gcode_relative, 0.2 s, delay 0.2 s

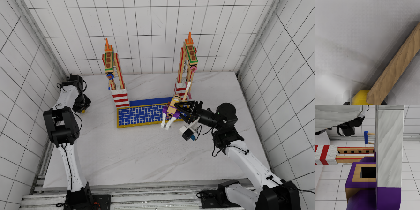R 298 -95 314, 41 91 3, -1 -3 100, 31. L 488 414 18, 9 20 -98, 70 -71 -8, 26. Camera -99 -2 933, 55 -2 -83, -4 -100 0

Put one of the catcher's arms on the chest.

T1 G91 G1 X0.0 Y0.0 Z0.0 A0.0 B0.0 C0.0 S0.0
T2 G91 G1 X-0.4 Y0.9 Z15.6 A0.0 B-0.2 C0.0 S0.0
